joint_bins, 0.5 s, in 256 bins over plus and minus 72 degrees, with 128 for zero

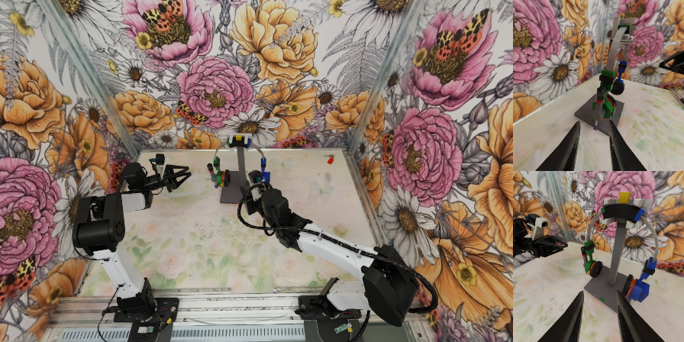R joints 45 75 45 16 14 4, 323 -36 249, 84 49 -22, 50 -86 0, 44. L joints 10 111 57 47 73 1, 446 215 189, 43 -90 -3, -90 -43 9, 39. Camera -140 -58 887, 64 -1 -77, -1 -100 0

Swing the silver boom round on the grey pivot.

128 128 128 128 128 128 118 129 128 128 127 129 128 106
